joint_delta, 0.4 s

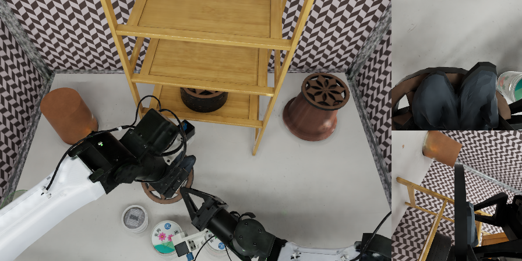R joints 64 85 19 65 17 -115, 215 21 187, 68 73 -4, -29 31 91, 9. L joints -44 87 82 -60 0 -2, 258 59 211, 29 -29 -91, -68 -74 3, 73. Camera 2 -8 830, 51 1 -86, 1 -100 -1

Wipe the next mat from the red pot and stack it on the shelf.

R486478500505480496491 L503382333537505506459
